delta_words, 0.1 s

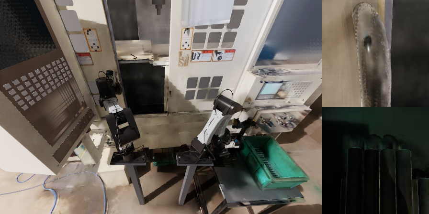R 457 812 506, 61 79 -3, -7 2 -100, 63. L -289 403 755, 7 9 99, 100 0 -7, 12. Camera 869, 0 62 78, 100 0 0

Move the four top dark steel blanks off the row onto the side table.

R left 2 down 4 near 2 tipnear 1 open 1 L left 30 near 3 tipnear 1 ccw 7 close 12
